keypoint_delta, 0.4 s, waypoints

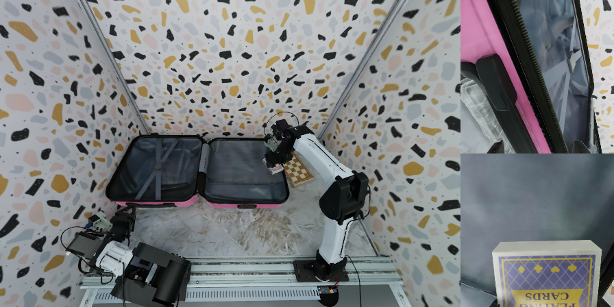R 219 636 476, -9 98 20, 91 0 41, 60. L -397 677 256, -1 35 94, 30 -89 34, 48. Camera 802, 1 77 64, 100 -1 0

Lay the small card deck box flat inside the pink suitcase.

R452522530516502499488502489 L486522494497490499527488506
